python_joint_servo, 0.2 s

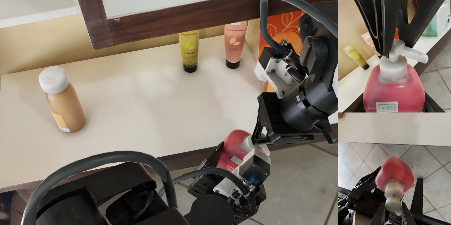R joints -11 67 59 -74 -24 -8, 205 -147 164, 19 38 -91, 2 -93 -38, 20. L joints -67 102 12 79 -29 19, 214 -112 94, 79 -60 -17, -61 -69 -40, 68. Camera -114 33 759, 56 -7 -82, -22 -97 -7
right.servo_j([-0.189, 1.174, 1.025, -1.300, -0.413, -0.134])
right.gripper.move(0.020)
left.servo_j([-1.175, 1.782, 0.207, 1.372, -0.511, 0.324])
left.gripper.move(0.068)

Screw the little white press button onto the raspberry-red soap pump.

right.servo_j([-0.187, 1.176, 1.024, -1.300, -0.399, -0.133])
right.gripper.move(0.035)
left.servo_j([-1.176, 1.790, 0.207, 1.393, -0.509, 0.324])
left.gripper.move(0.028)
